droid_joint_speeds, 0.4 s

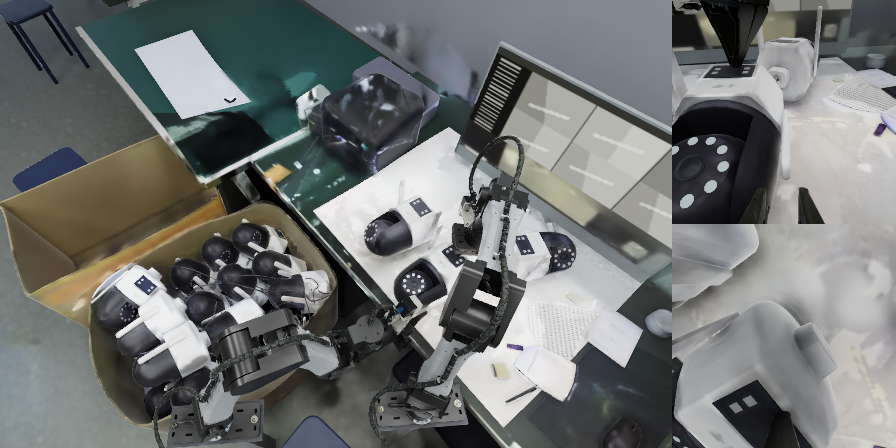R joints -28 104 91 -74 -9 -21, 321 -375 142, 13 11 -99, -11 -99 -12, 0. L joints -71 117 47 61 -9 -1, 190 -252 111, 46 -88 -15, -89 -46 -2, 20. Camera -126 -44 981, 55 -3 -83, -7 -100 -1

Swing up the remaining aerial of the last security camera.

[0.00, 0.00, 0.00, 0.00, 0.00, 0.00, 1.00, 0.01, 0.09, 0.14, -0.05, 0.01, 0.00, 0.79]
